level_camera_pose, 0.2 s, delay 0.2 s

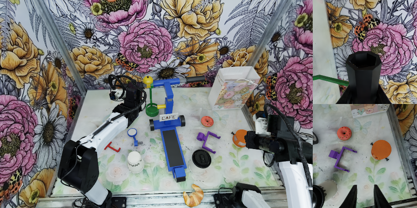R 407 622 325, 8 81 58, 99 1 -14, 26. L -112 570 592, -12 26 96, -4 -97 25, 32. Camera 860, 0 77 64, 100 0 0
R602655331508581558599501486026 L472642398488526596496403525032

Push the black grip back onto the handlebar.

R602655331508581558599501486027 L481642399494525597496403525019
